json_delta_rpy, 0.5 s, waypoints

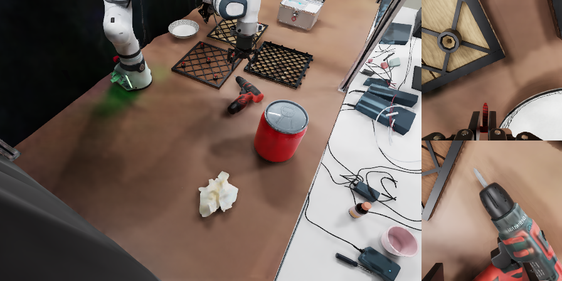R 498 -295 133, 9 -22 -97, 85 53 -4, 78. L 68 67 101, -27 11 -96, -38 -93 0, 11. Camera 852 -1149 859, -30 48 -83, 85 52 0

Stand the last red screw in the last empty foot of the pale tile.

{"right": {"position": {"x": 73.5, "y": -0.4, "z": 3.5}, "rotation": {"roll": 19.4, "pitch": 10.8, "yaw": 24.7}, "grip": 1.00}, "left": {"position": {"x": 71.7, "y": 13.7, "z": -3.7}, "rotation": {"roll": 12.3, "pitch": 28.4, "yaw": 10.8}, "grip": 0.00}}
